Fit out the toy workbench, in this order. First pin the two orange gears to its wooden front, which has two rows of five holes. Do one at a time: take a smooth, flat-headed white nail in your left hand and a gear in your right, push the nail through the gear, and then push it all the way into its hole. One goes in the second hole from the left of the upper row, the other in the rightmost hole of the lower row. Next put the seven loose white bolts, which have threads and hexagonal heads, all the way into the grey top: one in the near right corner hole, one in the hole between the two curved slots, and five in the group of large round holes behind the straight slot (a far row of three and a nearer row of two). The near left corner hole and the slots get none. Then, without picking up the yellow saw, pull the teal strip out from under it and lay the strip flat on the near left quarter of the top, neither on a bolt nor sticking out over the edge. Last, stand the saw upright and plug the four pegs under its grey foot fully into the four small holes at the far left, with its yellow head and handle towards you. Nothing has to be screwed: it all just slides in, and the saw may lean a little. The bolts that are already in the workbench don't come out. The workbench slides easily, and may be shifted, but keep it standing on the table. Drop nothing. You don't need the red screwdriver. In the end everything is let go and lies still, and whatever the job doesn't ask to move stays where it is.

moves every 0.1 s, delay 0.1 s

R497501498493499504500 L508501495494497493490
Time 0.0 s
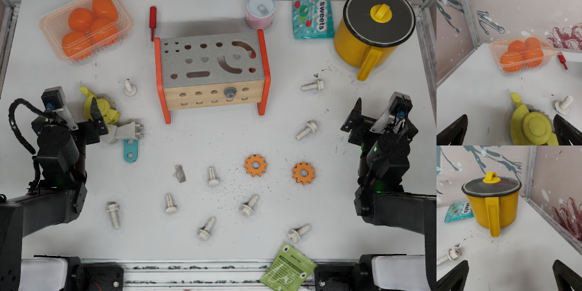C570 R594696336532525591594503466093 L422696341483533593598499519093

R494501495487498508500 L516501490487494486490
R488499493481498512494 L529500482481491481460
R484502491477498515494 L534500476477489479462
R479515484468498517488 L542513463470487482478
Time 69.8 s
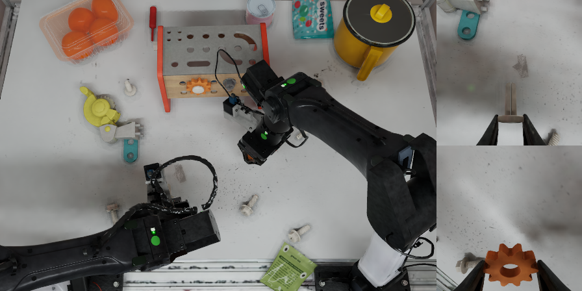C570 R524705313472594483561531573056 L476703288505587550599488511025

R476443473500462560490 L521490491492555479490
R474443477509466564490 L526488493504554477490
R476444477515470566490 L532481497513551474490
R479448481519476563490 L535476501521547475490
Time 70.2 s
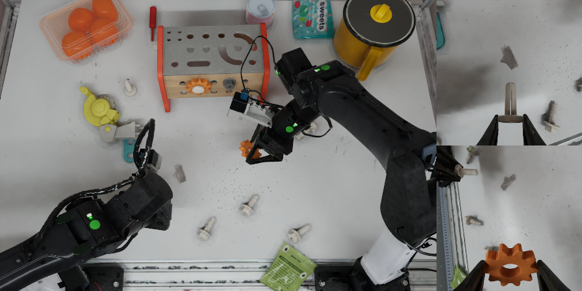C570 R519695308434569469512550586056 L474704287535587535592473472025

R480451486522482560490 L535473503525543476490
R484457490522488551490 L533471505528538478490
R488463493519492544490 L531468507530535478490
R493469496514496530490 L530466507531532480490
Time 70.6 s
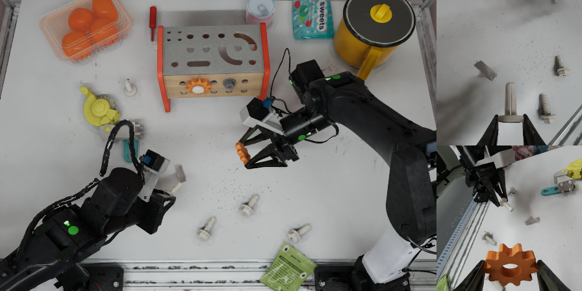C570 R514688305414538467478530593056 L477703289558574535574469441025

R496475497509498520490 L528465507531530481490
R498482497504499512490 L527464506531527483490
R500485495501500508490 L525464506531525484490
R501487495499500506490 L524466505529523486490
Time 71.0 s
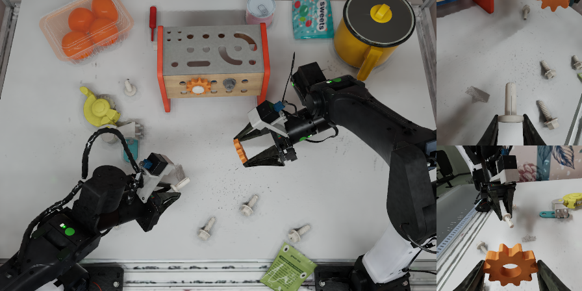C570 R513685306410530468473519594056 L480700292572559536558478422025

R501488495498500505490 L522467505528521487490
R501488495498501505490 L521467505527520487490
R501489495497501504490 L520467505526519488490
R501489495497501504490 L521466505521516489490
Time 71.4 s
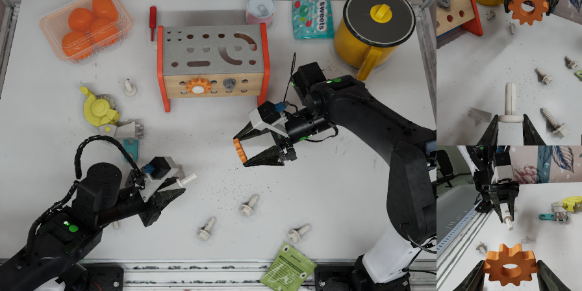C570 R513685306410529468472517595056 L483698294579549536546490412025

R501489495497501504490 L522465505516513490490
R502489495497501504490 L523465506513511491490
R502489495497501503490 L524464507511510491490
R502489495496501503490 L524464508510510491490
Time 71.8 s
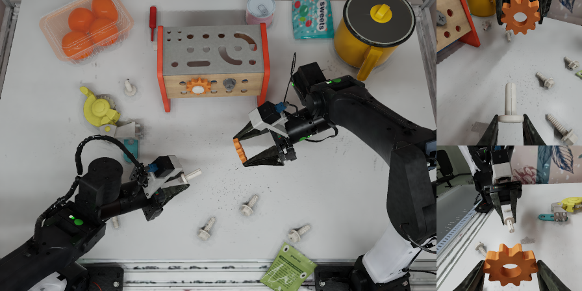C570 R513685306410529469472516595056 L486696297581546535542495409025

R501489494496501503490 L524466505509510491490
R501489494496501503490 L524468503508510491490
R501489494497501503490 L524469501508510491490
R502489494497501503490 L524469501508509491490
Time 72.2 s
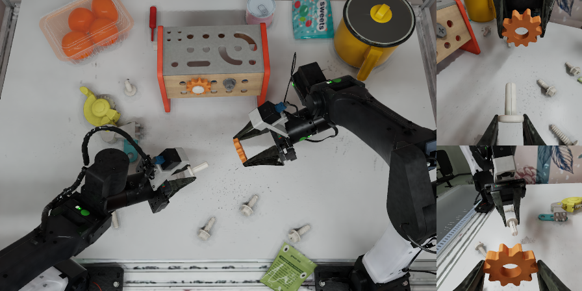C570 R513685306409529469472516595056 L489695299582546533540495408025

R502488494496501503490 L523469501508509491490
R501488494496501503490 L523470501507508491490
R501488495496501503490 L522470502507507492490
R501488495496501503490 L521471501507506492490
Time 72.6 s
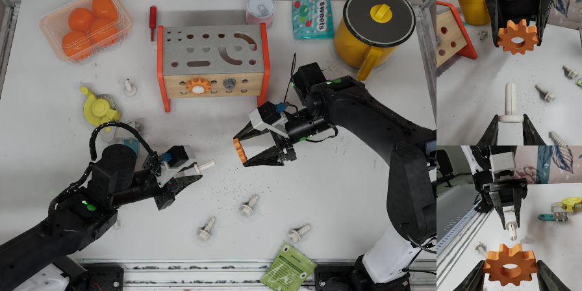C570 R513685306409529469472516595056 L493693300584545531537496407025

R501488495496501503490 L520472503507505492490
R501488495496501503490 L516474502506504492490
R501488495496501503490 L514475502506504492490
R502489495497501503490 L512474501506504492490
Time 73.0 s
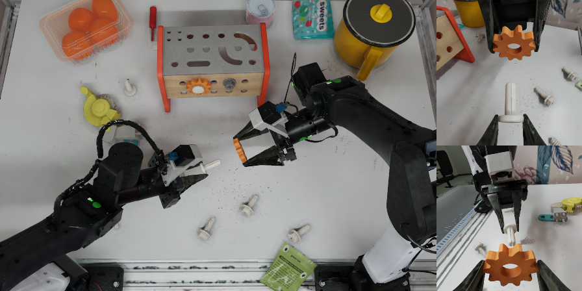C570 R513684306409527469472517595056 L495693300584545531536497407025

R502491495497500502490 L512473501506504492490
R502493496 L512474500506505492490
R501495497 L512474500506505492490
R500496499 L512475499505505492490
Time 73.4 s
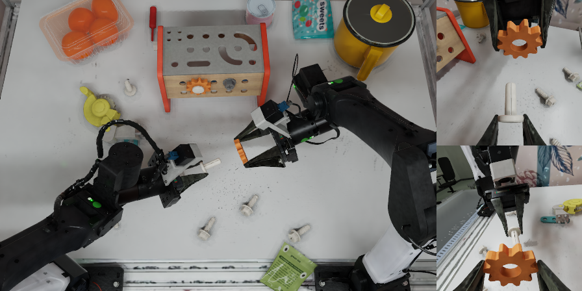C570 R513683305409525468473520594056 L495693301584545531536497407025

R500496500 L512475499505505492490
R500496500 L512475499505505492490
R500497500 L512475499505505492490
R500497500 L512475499505505492490
R500497501 L511477499505505492490
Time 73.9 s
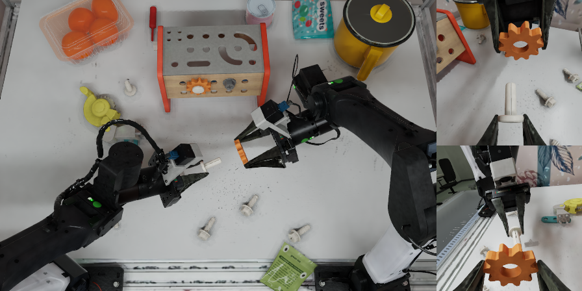C570 R513683305409525468473521594056 L496691301585543531536498407025

R500497501 L508483498504504494490
R500497501 L504490497502503496490
R500497501 L503494497501502498490
R500497501 L502495498
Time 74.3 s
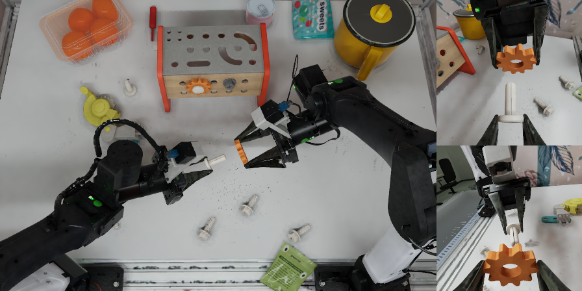C570 R513683305409525468473521594056 L498688301587538531534499406025

R500497501 L502495498
R500497501 L501495498
R500497501 L501496498
R500498501 L501496498
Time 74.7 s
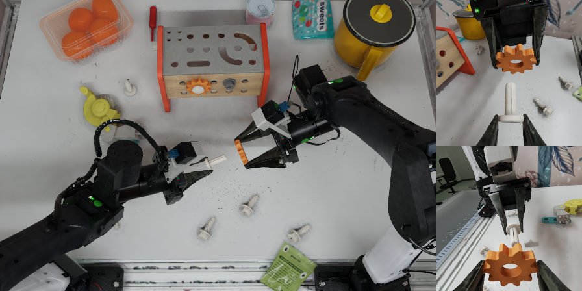C570 R513682305409525468472520594056 L498688301587538531534499406025

R499498501 L501496498
R499498501 L501496498
R499498501 L501496498
R499498501 L501496498
R499498501 L501496498
R499498501 L501496499
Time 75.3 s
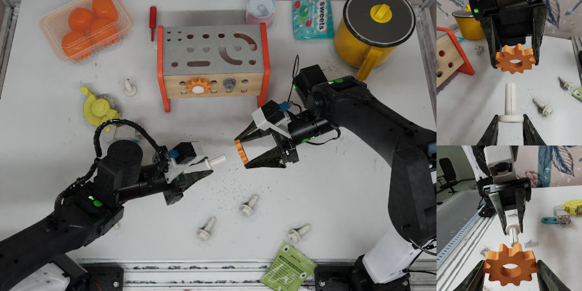C570 R513682305409525468472520594056 L498687301587538530533499406025

R500498501 L501497499
L501498500
hold
hold
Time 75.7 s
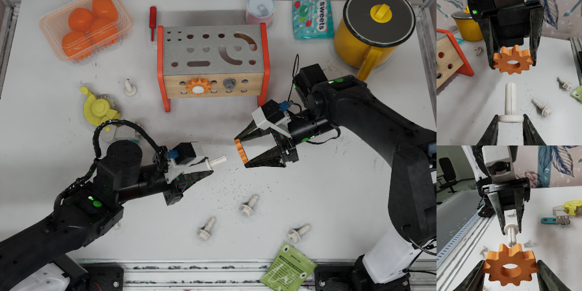C570 R513682305409525468472519594056 L498687301588538530532499405025

hold
L506497501
L512496502
L514496504
L511501507
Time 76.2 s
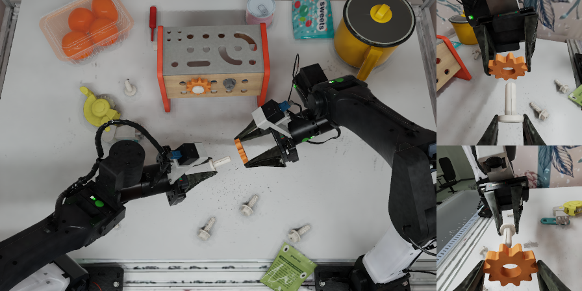C570 R513682305409525468472519594056 L501684300589535527530499404025

L505505507499497502490
L501507506499496502490
L499507505499496502490
L498507505499497502490
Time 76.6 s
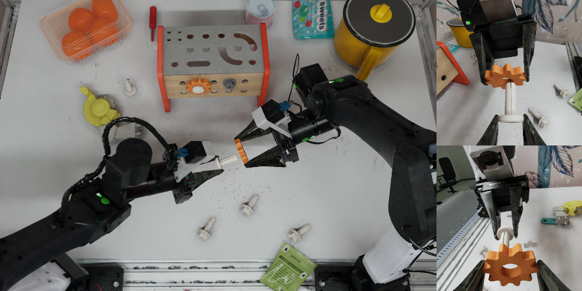C570 R513682305409525468472519594056 L503683300589535528530499405025

L498507505499497502490
L498507505499497502490
L498507505499497502490
L498507505499497502490
L498507504499497502490
L498508504499497502490
L498507504
L498506503
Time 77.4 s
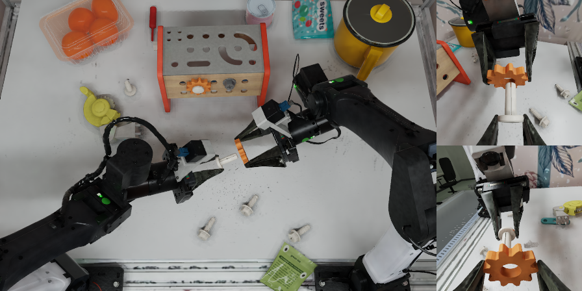C570 R513682305409525468472519594056 L503684301589535529531499405025

L498506503
L498506502
L498506502
L498506502
L498506502
L498506502
L499505502
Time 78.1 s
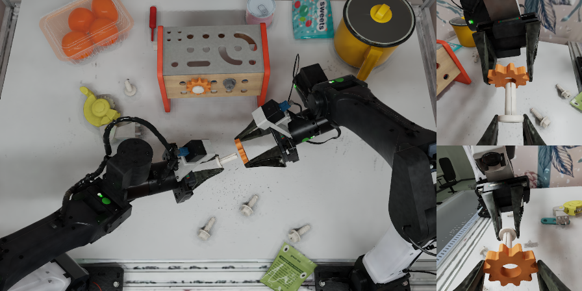C570 R513682305409525468472519594056 L503684301589536529532499405025

L499505501
L499503500
L499502500
L499502500
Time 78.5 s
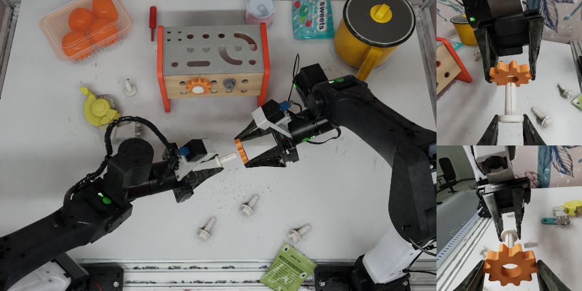C570 R513682305409525468472519594056 L503685301588537530533499405025

L499502500
L499502500
L499502500
L499502499
L500502499
L500502499
L500502499
hold
L504501501
L508500503
L512497505
L516492507
L517489508
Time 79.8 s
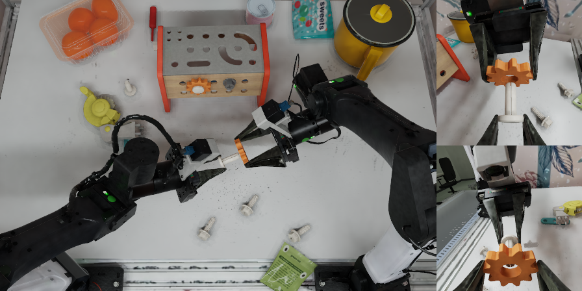C570 R514682305408525469473519594056 L505686302587539529533498405025

L518489508
R496500497 L519488506
R494499495 L520485506502501497490
R492498493 L518483504503502496490
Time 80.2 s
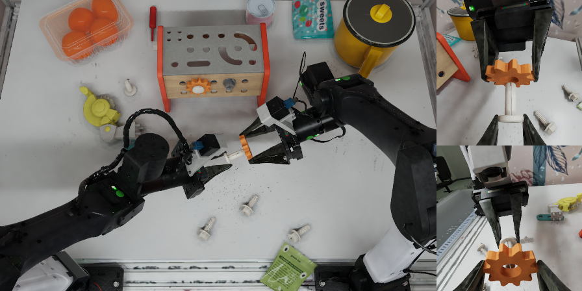C570 R516683307408527471476519595056 L508688304586542530535497406025

R491497492500497502490 L516480503504502495490
R490496491499497503490 L515477502506503495490
R490495491499497503490 L514476502506503494490
R490496491498497503490 L514476502506503494490
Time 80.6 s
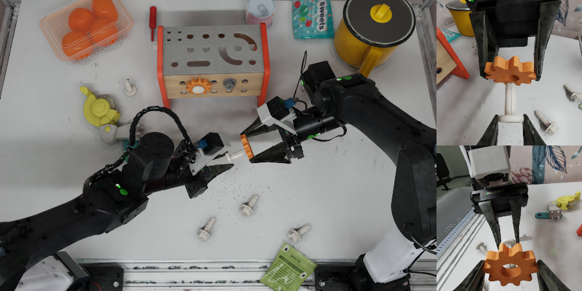C570 R516683308408528472476518596056 L508689304585544530536496407025

R490496490498497503490 L514476502506503494490
R490497490498497503490 L514476501506503494490
R490497490498497503490 L514476501506504494490
R490497490498497503490 L514476501506504494490
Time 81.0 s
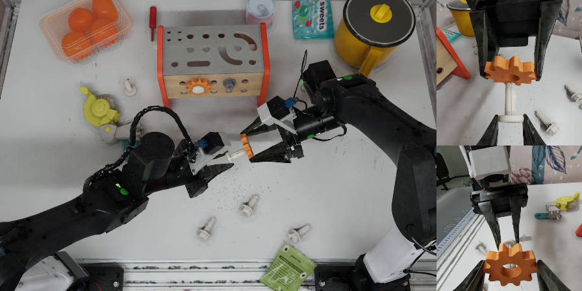C570 R516683308408528472476517596056 L508689305585544531536496407025

R490497489498497503490 L514476501506504494490
R490497489498497503490 L514476501506504494490
R491497489497497503490 L514476500506504493490
R490498489497496503490 L514476500506504493490
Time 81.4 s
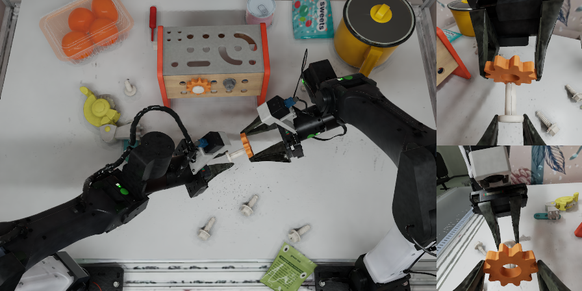C570 R516682308408529473477517596056 L508689305584544531536496407025

R490499489497496503490 L514477500506504494490
R490498489497496503490 L500500500500500500490
R491498489497496503490
R491498489497496503490
R491499490497497503490 L501498500
R491499490497497503490 L501497500
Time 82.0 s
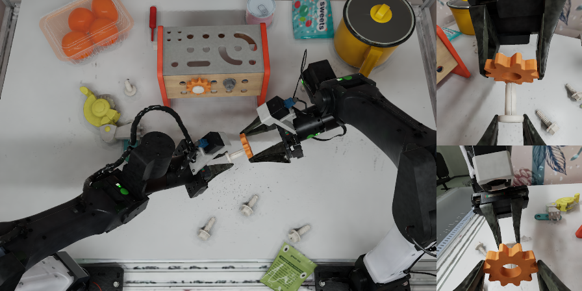C570 R516682308408528472476517596056 L508690305584545531536496407025

R492499491497497503490 L501497500
R492499491497497503490 L495499498
R492499491497497503490 L489501496
R492499491497497503490 L484502493
R494501493497498502490 L481501491
R499503497 L486499493
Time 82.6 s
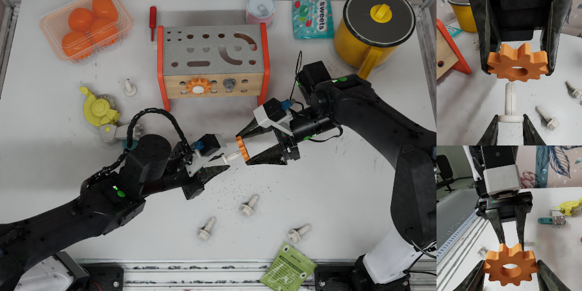C570 R513681305408525469473517595056 L505691304584545532538495407025

R501504499 L492499494
R501505499 L496499495
R501506499 L497500495
R502506499 L497501495
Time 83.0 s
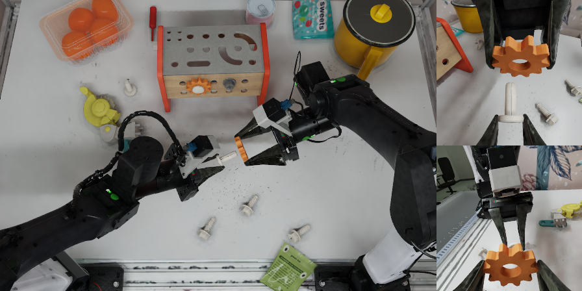C570 R513680305408524469472517595056 L503690303584544532537495407025

R502506499 L496501495
R502506499 L496500495
R502506499 L496501495
R502506499 L496500496
R502506499 L496501496
R502506499 L497501495
R502506499 L497501495
R502506499 L497500495
R501506499 L497500497
R501506500 L499500498500501500490
R501505500 L500500499
R501505500
R501505500
R501505500
R501505500
R501505500
R501504501
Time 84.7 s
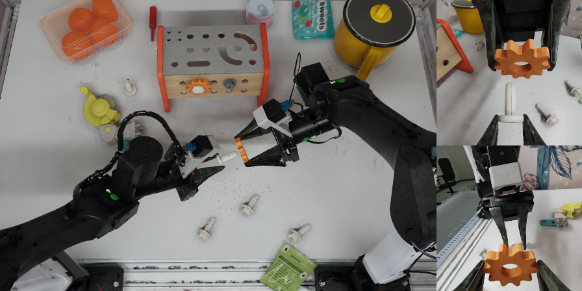C570 R513681305408524469472518594056 L503690303584543532537496407025

R501504502
R501503502
R501503502
R501503502
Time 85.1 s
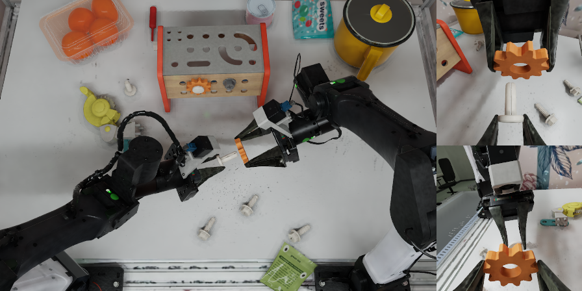C570 R513681305408524469472518594056 L504690303585543531537495407025

R501503502
R501503502
R501503502
R500503501
R500502501
hold
